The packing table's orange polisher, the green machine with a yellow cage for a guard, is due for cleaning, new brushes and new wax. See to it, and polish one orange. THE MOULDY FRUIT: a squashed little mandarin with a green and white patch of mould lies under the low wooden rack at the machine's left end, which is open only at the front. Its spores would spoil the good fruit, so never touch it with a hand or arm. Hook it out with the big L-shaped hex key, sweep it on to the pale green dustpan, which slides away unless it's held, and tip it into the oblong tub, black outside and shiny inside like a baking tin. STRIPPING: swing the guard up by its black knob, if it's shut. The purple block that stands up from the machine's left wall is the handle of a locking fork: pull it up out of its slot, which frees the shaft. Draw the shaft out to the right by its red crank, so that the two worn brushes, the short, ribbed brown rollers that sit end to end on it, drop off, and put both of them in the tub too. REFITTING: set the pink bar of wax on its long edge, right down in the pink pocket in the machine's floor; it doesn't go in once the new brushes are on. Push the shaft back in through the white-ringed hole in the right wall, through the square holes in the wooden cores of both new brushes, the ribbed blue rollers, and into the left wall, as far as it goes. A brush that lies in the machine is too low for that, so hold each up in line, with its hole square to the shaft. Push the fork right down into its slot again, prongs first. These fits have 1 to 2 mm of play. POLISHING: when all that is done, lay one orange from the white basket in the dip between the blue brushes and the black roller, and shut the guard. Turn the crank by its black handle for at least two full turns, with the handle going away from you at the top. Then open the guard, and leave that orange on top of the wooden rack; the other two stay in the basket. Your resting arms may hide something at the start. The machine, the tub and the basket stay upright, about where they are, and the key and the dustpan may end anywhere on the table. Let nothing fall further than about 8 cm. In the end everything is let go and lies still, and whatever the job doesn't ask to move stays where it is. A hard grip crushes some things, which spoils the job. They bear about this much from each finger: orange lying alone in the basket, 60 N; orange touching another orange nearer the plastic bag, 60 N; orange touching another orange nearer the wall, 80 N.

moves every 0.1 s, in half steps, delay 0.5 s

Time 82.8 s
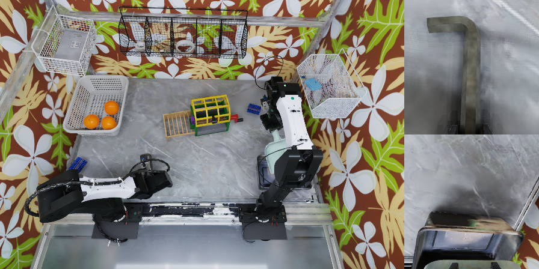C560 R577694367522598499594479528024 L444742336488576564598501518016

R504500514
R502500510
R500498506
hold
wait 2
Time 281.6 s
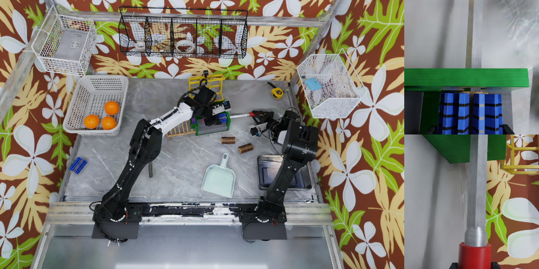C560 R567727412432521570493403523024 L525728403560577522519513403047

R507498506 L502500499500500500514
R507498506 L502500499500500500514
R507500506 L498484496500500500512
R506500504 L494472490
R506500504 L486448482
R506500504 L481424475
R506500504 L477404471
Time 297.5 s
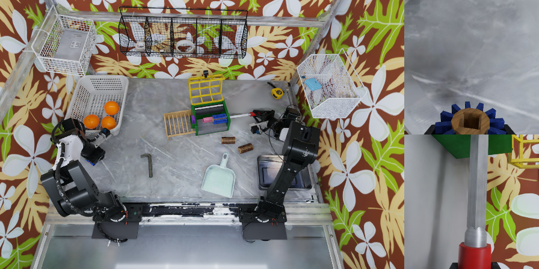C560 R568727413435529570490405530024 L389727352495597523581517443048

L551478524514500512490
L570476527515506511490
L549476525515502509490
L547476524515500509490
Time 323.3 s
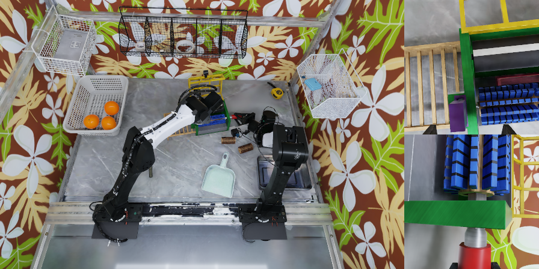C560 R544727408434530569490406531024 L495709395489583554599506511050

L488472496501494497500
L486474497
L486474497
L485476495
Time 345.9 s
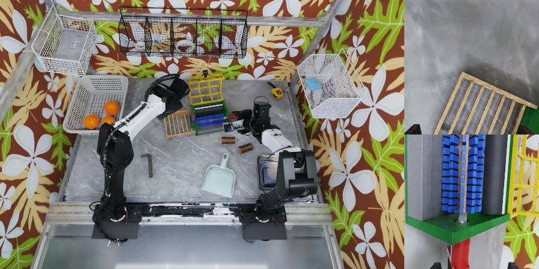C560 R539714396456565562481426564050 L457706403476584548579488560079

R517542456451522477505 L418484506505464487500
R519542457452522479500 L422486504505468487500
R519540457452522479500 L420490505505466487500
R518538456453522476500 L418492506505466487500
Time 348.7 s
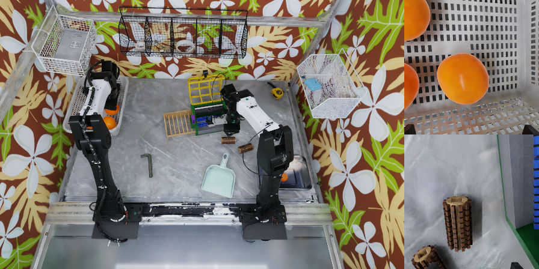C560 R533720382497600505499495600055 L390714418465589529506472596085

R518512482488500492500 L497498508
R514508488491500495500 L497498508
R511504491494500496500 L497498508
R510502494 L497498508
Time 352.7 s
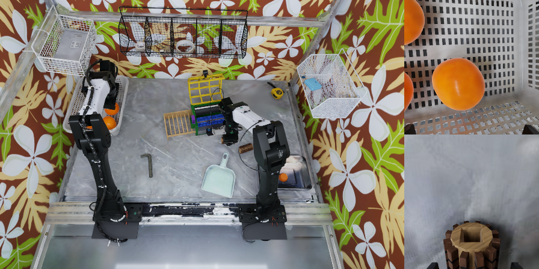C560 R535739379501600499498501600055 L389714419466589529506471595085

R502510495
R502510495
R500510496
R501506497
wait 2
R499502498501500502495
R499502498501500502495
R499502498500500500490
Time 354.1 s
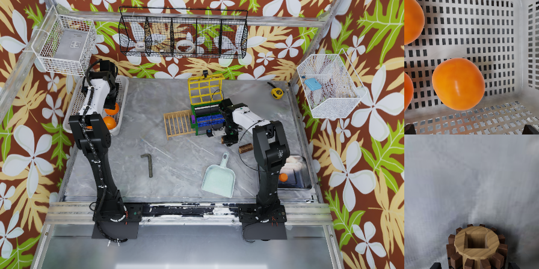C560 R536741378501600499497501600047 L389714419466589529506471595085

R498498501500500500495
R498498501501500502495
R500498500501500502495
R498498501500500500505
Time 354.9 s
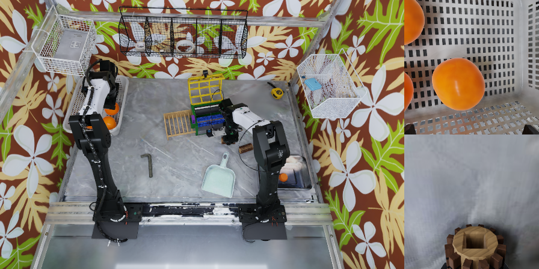C560 R536741378501600499497501600035 L389714419466589529506471595085

R500466500
R506426498
R508390494
R536380468507500501500
R565382438513502499500
R582406421512502497500
R578432422509500496500
R567454433507498497500
R547472452506498498500
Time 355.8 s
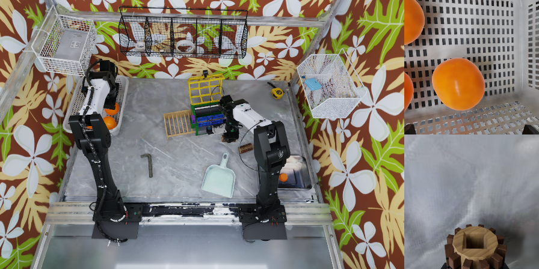C560 R536731379501600499496501600035 L389714419466589529506471595085

R550472453507498497500
R553472450510498498500
R566470440512500497500
R551472455510498498500
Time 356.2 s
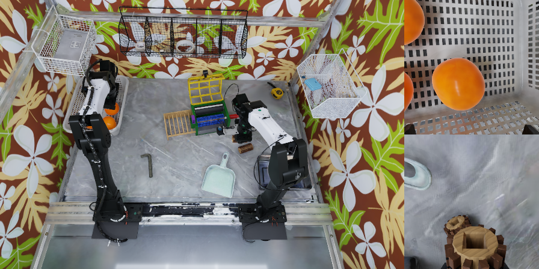C560 R548719367502600505499495600035 L389714419466589529506471595085

R548478454510496498500
R551488451509496496500
R563492437509498496500
R547486457510498498500
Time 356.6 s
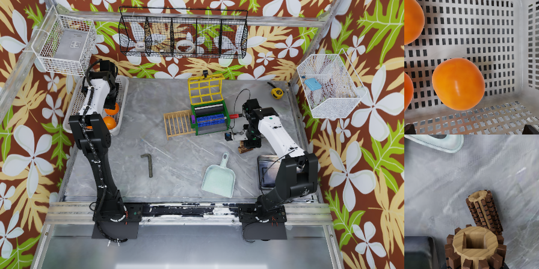C560 R557716359502600508500492600035 L389714419466589529506471595085

R547490457510496498500
R549496451510494498500
R547500452508496499500
R536508461511494500500
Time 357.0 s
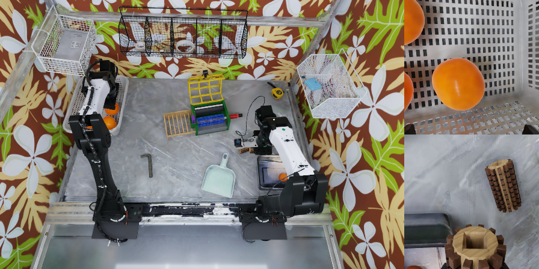C560 R566714352504599512501488599035 L389714419466589529506471595085

R523524471507490501500
R510544483505490502500
R502544499507492501500
R496534512510494502500
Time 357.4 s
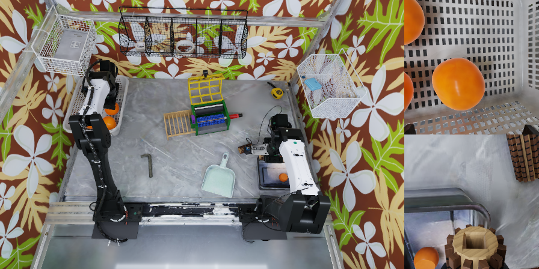C560 R576713344507598516503483599035 L389714419466589529506471595085

R496526517512496502500
R496522517512498502500
R495522515510498502500
R495518513510498502500
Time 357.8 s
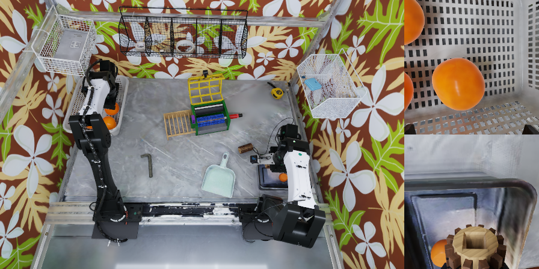C560 R579720338507599514501486599035 L389714419466589529506471595085

R496516512510498502500
R496510510508498503500
R496510510508498503500
R496510510508500503500
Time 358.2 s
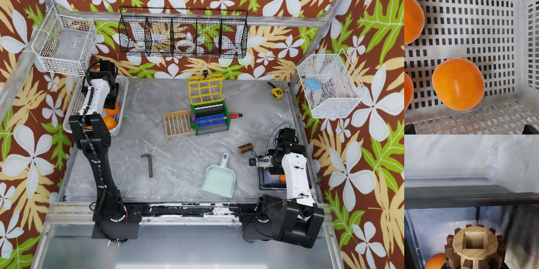C560 R579724339507598516500484599036 L389714419466589529506471595085

R495514509506500504500
R495508509506500504500
R497502508506500504500
R497498508508500503500
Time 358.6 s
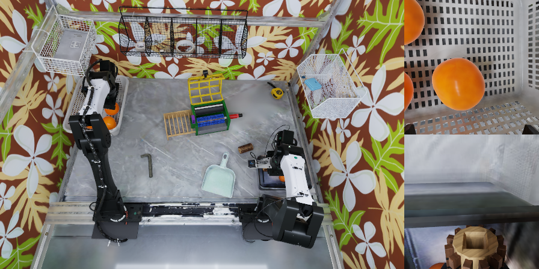C560 R579727339507598516499484599036 L389714419466589529506471595085

R496498506505500502500
R493498505505500502500
R493498505505500502500
R495498504505500502500
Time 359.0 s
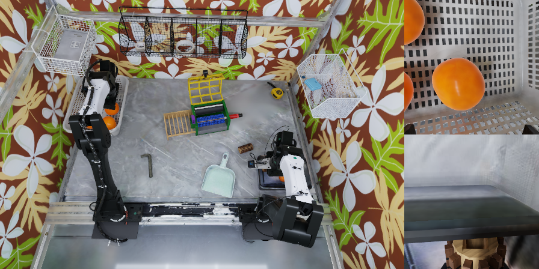C560 R579729339507598517499483599036 L389714419466589529506471595085

R497498503505500502500
R495498504505500502500
R495498504505500502500
R495498504505500502500
R497498503505500502500
R495498504505500502500
R495498504505500502500
R495498504505500502500
R495498504505500502500
R495498504505500502500
R495498504505500502500
R495498504505500502500
R495498504505500502500
R497498503505500502500
R497498503
R497498503
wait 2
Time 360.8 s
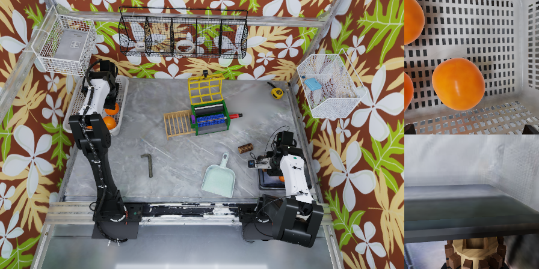C560 R579729339507598517499483599036 L389714419466589529506471595085

R499498503501502502514
R499498503501502502513
R499482503501500502508
R501468502
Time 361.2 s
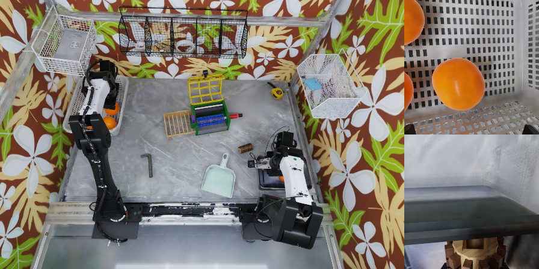C560 R579729339506598519499481598036 L389714419466589529506471595085

R498430505
R496398506
R478414524494492500500
R458448535486484502500
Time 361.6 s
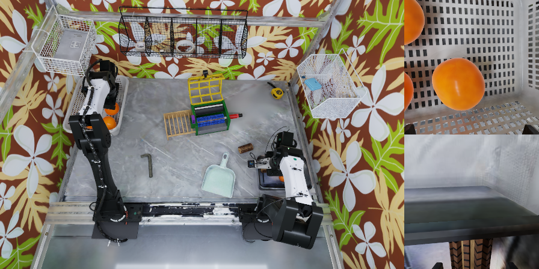C560 R579729339506598519499481598048 L389714419466589529506471595085

R450484536477482503500
R453500543477484501505
R455496553482484499505
R453488563487482499500
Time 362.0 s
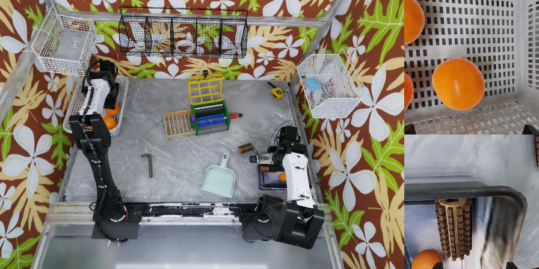C560 R579715344506597524497476597048 L389714419466589529506471595085

R469492545490488498500
R470502538488488498500
R473508533488488496500
R469512539488486496500
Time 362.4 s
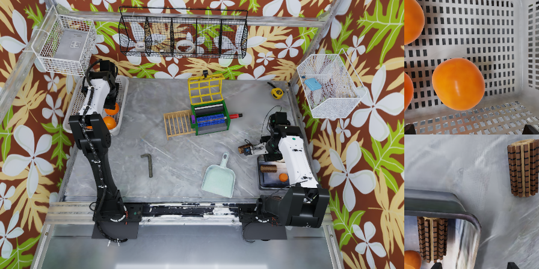C560 R569715352501599513484487598052 L389714419466589529506471595085

R476512532490488498500
R483512522490490498500
R487510521493490499500
R488512518493490499500
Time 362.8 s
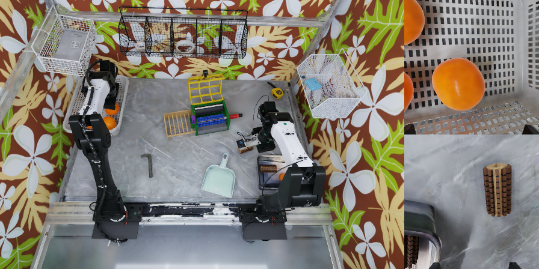C560 R563715360501600508475492597052 L389714419466589529506471595085

R488510514495490498500
R488508514496490500500
R490506513497492499500
R491506515497492499500
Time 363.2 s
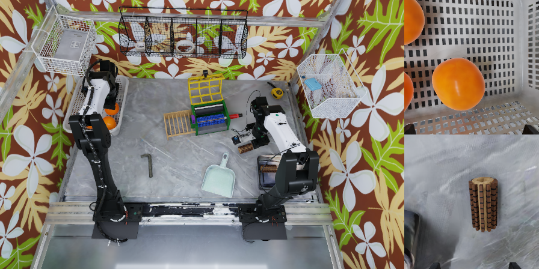C560 R560718365501600504471497596052 L389714419466589529506471595085

R489508515497492499500
R491506515497492499500
R494504511
R497500508
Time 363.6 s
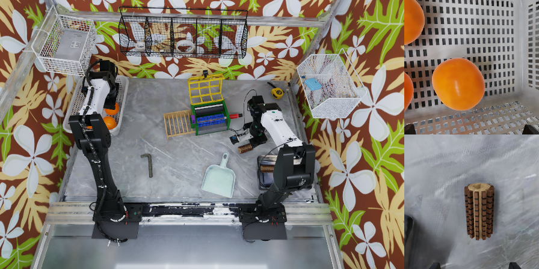C560 R558720367501600501467499594052 L389714419466589529506471595085

R497498508
R496498506
R498498505
R498498505
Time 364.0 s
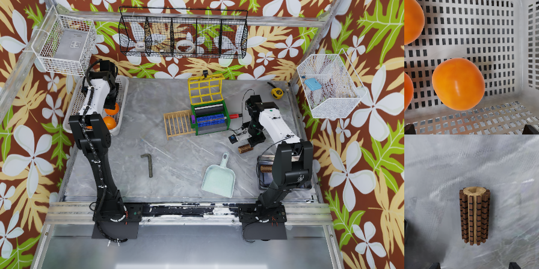C560 R557722368501600500465500594052 L389714419466589529506471595085

R498498505
R498498505
R497500503
R497500503
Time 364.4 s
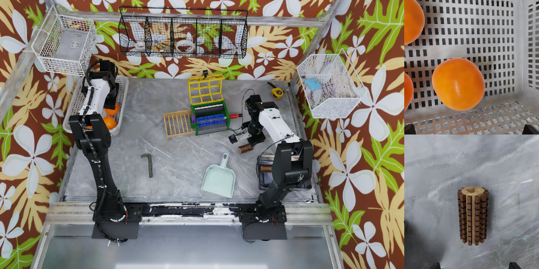C560 R557721368501600501465500594052 L389714419466589529506471595085

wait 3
R499510498
R498522496498500501500
R497546493
R496564491497504499500
R496556491
R496550500
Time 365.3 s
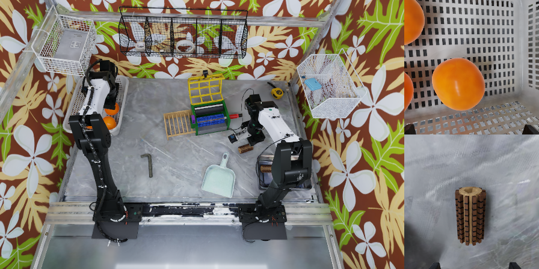C560 R557721369501600500464500593052 L389714419466589529506471595085

R500544504
R501542502
R500540500
R500534500
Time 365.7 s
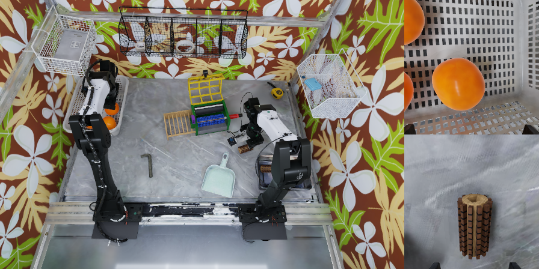C560 R556728367501600498463502593052 L389714419466589529506471595085

R501530497
R501528497
R502526495
R502526495
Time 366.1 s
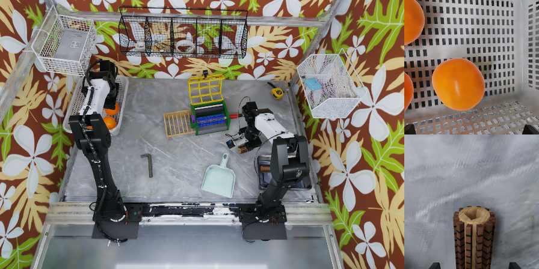C560 R556734368501600499463501593052 L389714419466589529506471595085

R501526493
R501520493
R501516493
R503512492
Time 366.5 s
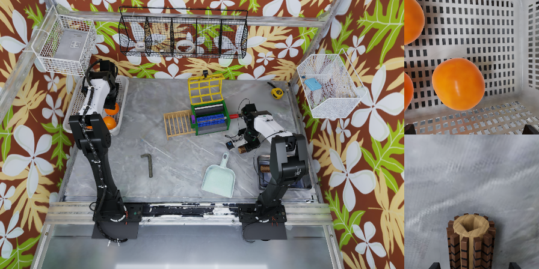C560 R556737369501600500463500593052 L389714419466589529506471595085

R502510490
R502510488
R504510488
R504510488
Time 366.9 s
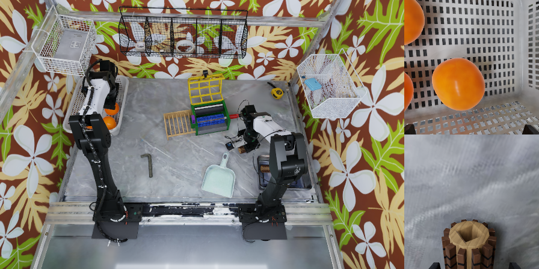C560 R556739369501600501463499593052 L389714419466589529506471595085

R504510488
R502510488
R502510490
R502508490
R501506493
R501506493
R501506493
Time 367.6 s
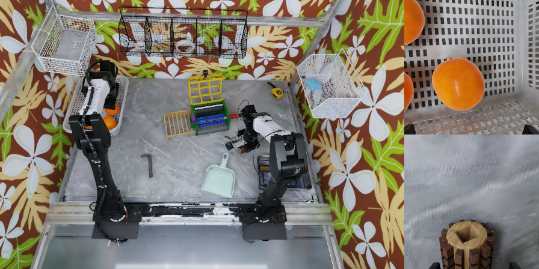C560 R556739369501600501464499593052 L389714419466589529506471595085

R501506493
R501506493
R502506495
R501506493
R502506495
R502506495
R502504495
R502504495
R502504495
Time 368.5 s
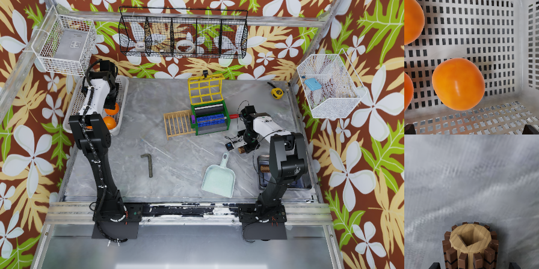C560 R556739368501600500464500593052 L389714419466589529506471595085

R503504497
R503504497
R501504497
R501504497
R501504497498502501495
R501504497498502501495
R501504497498500501490
R501502497498500501490
R501502497500500500490
R501502497500502500490
R501502497500502500490
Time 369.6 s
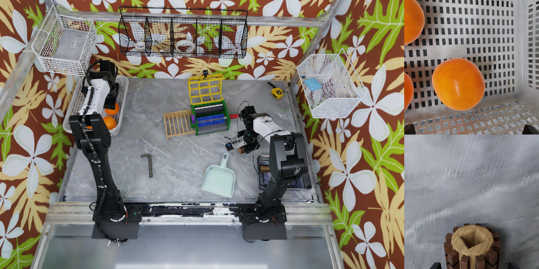C560 R556740368501600500465500594048 L389714419466589529506471595085

R501502497500500500490
R501502497500500500495
R501502497500500500495
R501502497500500500495
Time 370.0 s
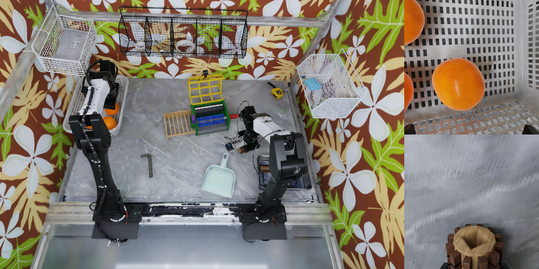C560 R556740368501600500465500594036 L389714419466589529506471595085

R501502497500500500505
hold
hold
R501488497
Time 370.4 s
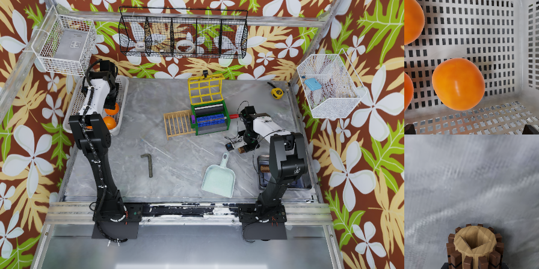C560 R556740368501600500465500594036 L389714419466589529506471595085

R501472497
R501444497
R503414497
R502398504
R510394487503506501500
R518400464498510501500
R522410450496512500500
R530418438496516500500
R538428430498520501500
